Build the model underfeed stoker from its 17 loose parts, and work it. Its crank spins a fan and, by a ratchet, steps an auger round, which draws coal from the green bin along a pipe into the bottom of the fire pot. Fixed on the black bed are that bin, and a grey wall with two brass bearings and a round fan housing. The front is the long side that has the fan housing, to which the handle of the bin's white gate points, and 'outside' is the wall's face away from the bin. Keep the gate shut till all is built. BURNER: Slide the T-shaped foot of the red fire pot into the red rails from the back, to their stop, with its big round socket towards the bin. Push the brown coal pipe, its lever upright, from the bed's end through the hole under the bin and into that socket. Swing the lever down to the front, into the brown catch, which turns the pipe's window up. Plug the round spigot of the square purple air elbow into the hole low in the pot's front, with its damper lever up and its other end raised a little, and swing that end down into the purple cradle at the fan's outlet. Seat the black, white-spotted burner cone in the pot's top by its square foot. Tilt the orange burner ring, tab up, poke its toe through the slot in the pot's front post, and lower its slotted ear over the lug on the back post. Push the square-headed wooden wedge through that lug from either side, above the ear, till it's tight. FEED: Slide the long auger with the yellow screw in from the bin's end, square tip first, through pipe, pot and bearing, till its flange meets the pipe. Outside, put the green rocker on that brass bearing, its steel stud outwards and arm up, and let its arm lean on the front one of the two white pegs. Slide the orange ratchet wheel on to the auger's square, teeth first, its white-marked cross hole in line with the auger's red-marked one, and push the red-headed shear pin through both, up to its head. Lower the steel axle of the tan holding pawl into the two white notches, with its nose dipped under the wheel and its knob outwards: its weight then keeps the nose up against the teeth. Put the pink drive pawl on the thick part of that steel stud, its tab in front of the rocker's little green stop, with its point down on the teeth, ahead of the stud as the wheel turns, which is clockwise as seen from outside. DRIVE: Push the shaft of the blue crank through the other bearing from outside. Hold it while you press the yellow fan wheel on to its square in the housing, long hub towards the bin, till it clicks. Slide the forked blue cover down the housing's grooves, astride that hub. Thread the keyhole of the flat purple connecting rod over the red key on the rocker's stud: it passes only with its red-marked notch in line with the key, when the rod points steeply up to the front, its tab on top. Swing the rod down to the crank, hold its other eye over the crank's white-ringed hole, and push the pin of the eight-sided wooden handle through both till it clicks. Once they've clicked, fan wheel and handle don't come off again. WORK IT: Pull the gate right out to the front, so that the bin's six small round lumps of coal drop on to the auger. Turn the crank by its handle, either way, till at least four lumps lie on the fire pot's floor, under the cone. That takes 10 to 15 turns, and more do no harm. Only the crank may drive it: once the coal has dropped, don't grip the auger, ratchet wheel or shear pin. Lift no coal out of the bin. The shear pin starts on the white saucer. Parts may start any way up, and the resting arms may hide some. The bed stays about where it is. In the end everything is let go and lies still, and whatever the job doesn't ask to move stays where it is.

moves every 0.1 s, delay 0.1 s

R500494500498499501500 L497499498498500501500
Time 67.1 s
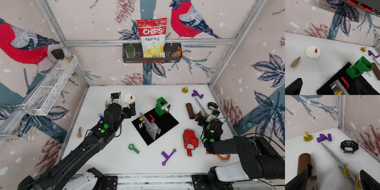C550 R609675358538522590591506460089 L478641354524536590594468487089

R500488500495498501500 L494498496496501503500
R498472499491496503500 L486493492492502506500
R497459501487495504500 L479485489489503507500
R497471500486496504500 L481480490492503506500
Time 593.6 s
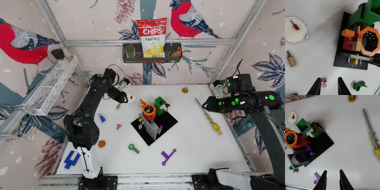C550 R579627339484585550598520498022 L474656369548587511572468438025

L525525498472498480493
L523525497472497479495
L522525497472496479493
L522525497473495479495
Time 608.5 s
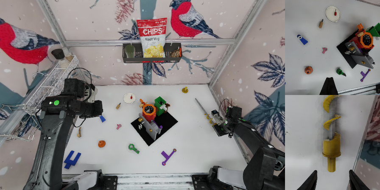C550 R626685334532589531589460522054 L450627333524585547596473500000

L499501513
L499501513
L499501513
L499501513
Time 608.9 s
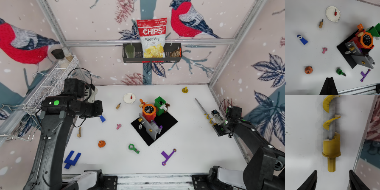C550 R626685334532589531589460522054 L449627333524585547596473500000

L499501512
L499503510
L499503507
L500502504
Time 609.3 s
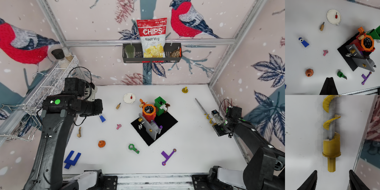C550 R626685334532589531589460522054 L449627335522584549597474500000

L500502503
L500502502
L500502502
L501502502
L501502502
L500502502
L500502502
L500502502
L501502502
L501502502
R501503500500500499500 L500502502
R502507501500500497500 L500502502
R503512503501500496500 L500502502
R505513507503500495500 L501502502
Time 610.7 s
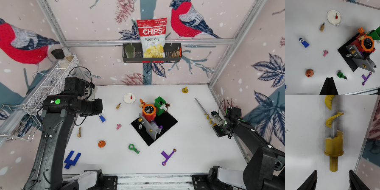C550 R626687332532590529589461522054 L449627336522584549597475500000

R507512510503500494500 L501502502
R506507512504499494500 L500502502
R506504513504499494500
R505503512504499495500
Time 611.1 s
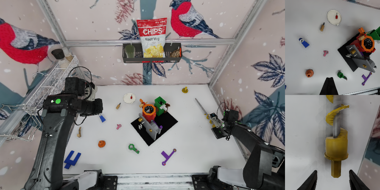C550 R627691333535589530588458521054 L449627336522584549597475500000

R505505511503499496500
R504505510503499496500
R504504510502499497500
R504503510502499497500
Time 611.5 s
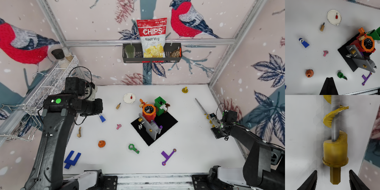C550 R628693334537588530588456521054 L449627336522585549597475501000

R503501509502498497500
R503499508502498497500
R502498507502498498500
R502498506502499498500
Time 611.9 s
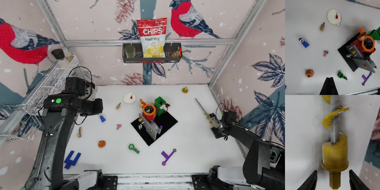C550 R629694334537588531587456520054 L449628336522585549597475501000

R501498506
R501498506
R501498505
R501499505
R501498505
R501498505
R501498506
R501498506
R501498506
R502497509502498497500
R502497511503497496500
R502497510503497496500
R501497509502498497500
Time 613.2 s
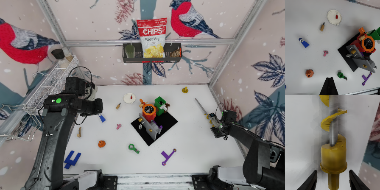C550 R629694336538587532586454520054 L449628336522585549597475501000

R500499503500499499500
R500501499499500500500
hold
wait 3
R500500499499500500460
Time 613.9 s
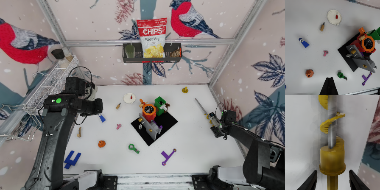C550 R629694336539586533586453520054 L449628336522585549597475501000

R500500499499500500460
R500500500500500500463
R500500500500500500482
R500500500500500500483
